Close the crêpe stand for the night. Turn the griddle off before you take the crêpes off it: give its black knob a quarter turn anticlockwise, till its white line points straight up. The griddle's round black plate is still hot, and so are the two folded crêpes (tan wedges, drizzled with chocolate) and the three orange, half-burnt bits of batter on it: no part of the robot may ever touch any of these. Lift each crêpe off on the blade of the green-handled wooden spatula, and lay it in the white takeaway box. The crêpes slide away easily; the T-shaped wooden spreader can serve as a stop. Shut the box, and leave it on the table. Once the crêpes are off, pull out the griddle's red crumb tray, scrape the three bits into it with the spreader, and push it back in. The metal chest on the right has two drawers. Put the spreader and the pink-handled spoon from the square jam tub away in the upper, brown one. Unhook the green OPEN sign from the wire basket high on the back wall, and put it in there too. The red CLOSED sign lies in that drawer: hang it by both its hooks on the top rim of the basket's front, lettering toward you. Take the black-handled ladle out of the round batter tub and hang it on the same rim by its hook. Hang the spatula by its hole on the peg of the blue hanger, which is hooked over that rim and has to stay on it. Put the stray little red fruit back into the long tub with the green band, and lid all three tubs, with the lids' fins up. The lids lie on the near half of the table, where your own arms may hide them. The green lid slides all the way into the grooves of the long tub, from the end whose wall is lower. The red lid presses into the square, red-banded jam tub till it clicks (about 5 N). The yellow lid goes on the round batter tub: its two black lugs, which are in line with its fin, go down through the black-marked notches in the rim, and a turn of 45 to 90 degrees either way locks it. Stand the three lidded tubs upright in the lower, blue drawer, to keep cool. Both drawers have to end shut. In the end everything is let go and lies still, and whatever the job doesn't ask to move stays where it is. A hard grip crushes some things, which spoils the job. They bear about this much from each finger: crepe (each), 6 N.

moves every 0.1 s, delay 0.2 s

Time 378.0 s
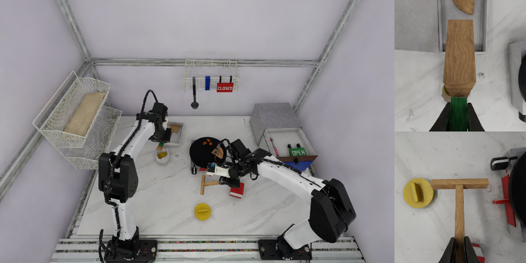C550 R525698342455589503510501599012 L457689395504594534599500489017

L501491489
L501492493
L501496496
hold
L500502500
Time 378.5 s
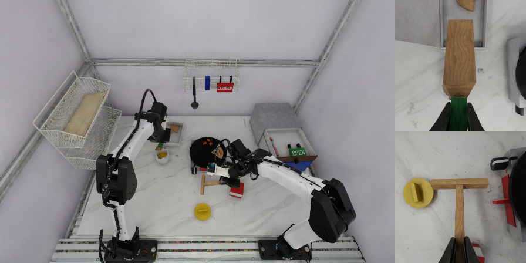C550 R525698342455589503510501599012 L456686392504594533600499491017

L500502501
L500502501
L500502501
L500502501
L500502501
L500502501
L500502501
L500502501
R507488499500499501490 L505499501501508499490
R513476498500499502490 L509497502502516498490
R520468507501498505490 L512495502504522497490
R522466515501496507490 L513494502504525497490
